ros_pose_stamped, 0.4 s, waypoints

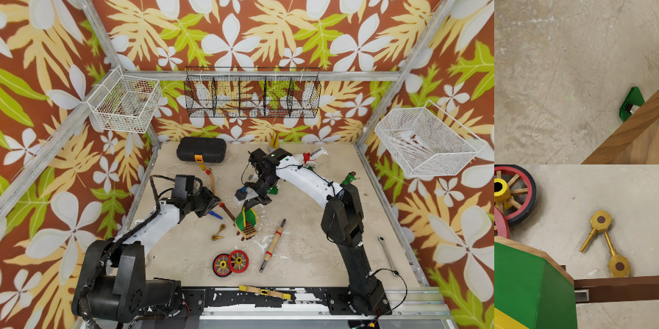R 275 70 134, -45 57 -69, 79 62 0, 5. L 331 183 93, 45 -55 -70, 45 -54 71, 12. Camera -50 65 799, 63 0 -78, 0 -100 0
right_pose: {position: {x: 0.2746, y: 0.0695, z: 0.1344}, orientation: {x: -0.402, y: -0.828, z: -0.171, w: 0.352}}
right_gripper: {position: 0.0046}
left_pose: {position: {x: 0.3311, y: 0.1827, z: 0.0931}, orientation: {x: 0.868, y: 0.311, z: 0.130, w: 0.365}}
left_gripper: {position: 0.0117}

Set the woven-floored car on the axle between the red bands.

right_pose: {position: {x: 0.2862, y: 0.0781, z: 0.1375}, orientation: {x: -0.384, y: -0.834, z: -0.202, w: 0.341}}
right_gripper: {position: 0.0000}
left_pose: {position: {x: 0.3324, y: 0.1820, z: 0.0943}, orientation: {x: 0.869, y: 0.308, z: 0.129, w: 0.366}}
left_gripper: {position: 0.0000}
